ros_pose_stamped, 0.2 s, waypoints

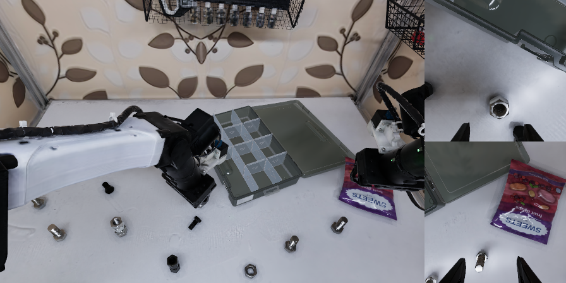R 296 -345 142, 40 -6 -91, -14 -99 0, 50. L 322 14 53, 16 -17 -97, -70 -72 1, 50. Camera 10 -13 571, 68 -2 -74, -3 -100 0
right_pose: {position: {x: 0.2960, y: -0.3450, z: 0.1418}, orientation: {x: 0.976, y: -0.068, z: 0.207, w: 0.015}}
right_gripper: {position: 0.0497}
left_pose: {position: {x: 0.3219, y: 0.0137, z: 0.0527}, orientation: {x: 0.920, y: -0.374, z: 0.104, w: 0.048}}
left_gripper: {position: 0.0501}

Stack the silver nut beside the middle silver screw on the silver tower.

right_pose: {position: {x: 0.2963, y: -0.3449, z: 0.1420}, orientation: {x: 0.976, y: -0.068, z: 0.206, w: 0.014}}
right_gripper: {position: 0.0494}
left_pose: {position: {x: 0.3211, y: 0.0136, z: 0.0505}, orientation: {x: 0.921, y: -0.373, z: 0.103, w: 0.045}}
left_gripper: {position: 0.0512}
